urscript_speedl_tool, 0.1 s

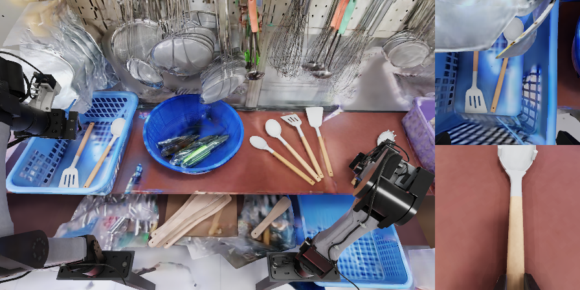R 569 802 457, 49 68 54, 73 1 -68, 16. L -395 519 397, -2 87 48, 100 3 0, 92. Camera 825, 1 83 56, 100 -2 0

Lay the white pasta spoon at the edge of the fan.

speedl(in_tool([0.000, 0.006, 0.004, 0.00, 0.00, 0.00]), a=5) # right
rq_move(255) # right
speedl(in_tool([0.000, 0.000, 0.000, 0.00, 0.00, 0.00]), a=5) # left
rq_move(0) # left
